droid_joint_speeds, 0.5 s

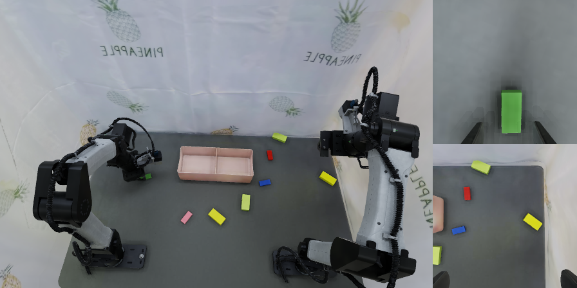R joints -13 78 98 -85 -5 -11, 274 -355 300, 44 0 -90, 0 -100 0, 94. L joints -1 95 55 -46 13 69, 286 269 32, 6 -23 -97, -94 -35 2, 42. Camera -117 -14 926, 52 1 -85, 4 -100 2

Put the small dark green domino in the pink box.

[0.00, 0.00, 0.00, 0.00, 0.00, 0.00, 0.00, -0.01, 0.02, -0.05, 0.07, 0.00, -0.01, 0.56]
